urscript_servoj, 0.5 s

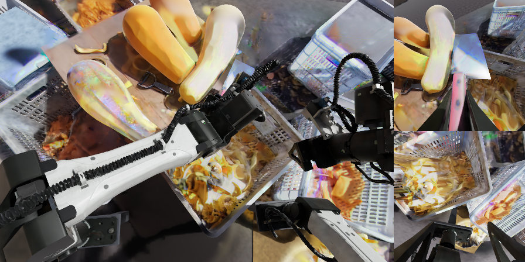R joints -8 58 54 -76 -4 -21, 171 -323 160, 19 5 -98, 23 -97 0, 94. L joints -62 118 89 -19 -32 -12, 331 -116 141, 74 -25 -63, -49 -84 -24, 24. Camera 90 -7 611, 31 -6 -95, -7 -100 4
servoj([-0.1461, 1.0040, 0.9409, -1.3258, -0.0730, -0.3686]) # right
rq_move(1) # right
servoj([-1.0737, 2.0540, 1.5592, -0.3370, -0.5564, -0.2178]) # left
rq_move(189) # left

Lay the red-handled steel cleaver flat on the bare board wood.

servoj([-0.9027, 1.5468, 1.1566, -0.3147, -0.5819, -0.2702]) # left
rq_move(255) # left
